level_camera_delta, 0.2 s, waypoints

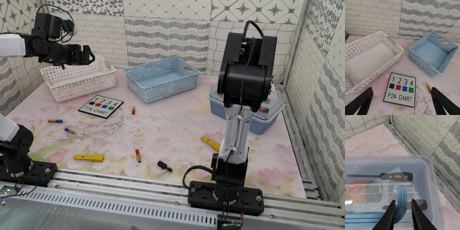R 301 504 803, 48 72 50, 73 0 -69, 27. L -333 408 909, 27 53 80, 96 -14 -23, 94. Camera 638, 0 59 81, 100 0 0

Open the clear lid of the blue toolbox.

R500508502498500501501 L500500500
